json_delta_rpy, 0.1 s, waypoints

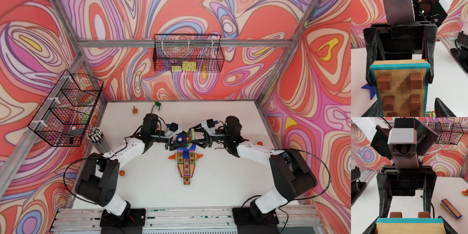R 299 -15 237, 1 100 -3, 100 0 5, 63. L 293 18 214, -2 -98 -20, -100 3 -6, 61. Camera -116 69 891, 63 -1 -78, -1 -100 0

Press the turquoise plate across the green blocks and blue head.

{"right": {"position": {"x": 0.7, "y": -0.2, "z": 1.4}, "rotation": {"roll": 0.2, "pitch": -0.6, "yaw": 0.0}, "grip": 0.24}, "left": {"position": {"x": 9.2, "y": -2.9, "z": -5.6}, "rotation": {"roll": 0.8, "pitch": 0.0, "yaw": 1.8}, "grip": 0.66}}
